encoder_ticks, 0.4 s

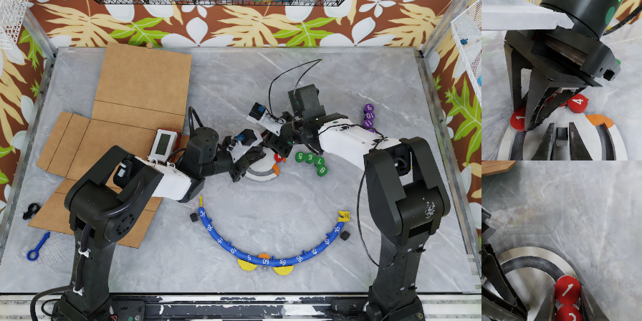R joints 20 119 76 -14 -26 -37, 433 -71 28, 28 57 -77, 90 -44 1, 25. L joints -33 127 58 46 32 14, 385 -57 38, 36 -87 -34, -93 -38 -1, 11. Camera -4 -2 854, 41 -1 -91, -1 -100 0
2272,3406,2909,1886,1753,1624,25,1671,3493,2704,2569,2410,2204,11

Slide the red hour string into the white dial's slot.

2262,3442,2966,1811,1683,1505,0,1672,3493,2705,2568,2419,2202,0
